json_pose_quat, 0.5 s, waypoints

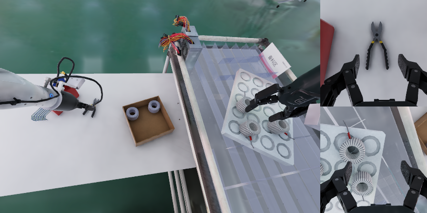R 306 -403 352, -1 11 -99, 37 92 10, 83. L 494 225 71, 38 -13 -91, -33 -94 0, 66. Camera 147 -4 717, 46 -18 -87, -9 -98 15
{"right": {"position": [0.306, -0.403, 0.352], "rotation": [0.016, -0.190, -0.980, -0.052], "gripper": 0.083}, "left": {"position": [0.494, 0.225, 0.071], "rotation": [0.035, 0.964, -0.166, 0.204], "gripper": 0.066}}

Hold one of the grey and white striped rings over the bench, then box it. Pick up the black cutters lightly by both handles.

{"right": {"position": [0.302, -0.423, 0.343], "rotation": [0.017, -0.150, -0.988, -0.023], "gripper": 0.082}, "left": {"position": [0.495, 0.225, 0.072]}}
